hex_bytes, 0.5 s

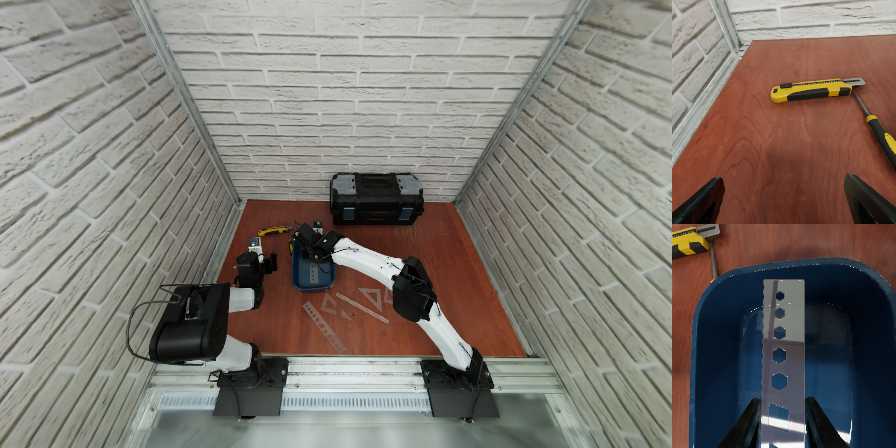R -79 713 420, -21 87 45, 98 19 9, 30. L -295 723 424, -22 45 87, 98 13 18, 89. Camera 799, 1 78 63, 100 -1 0

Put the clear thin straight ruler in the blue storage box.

7B8821889800800800BA5800800800800800800000
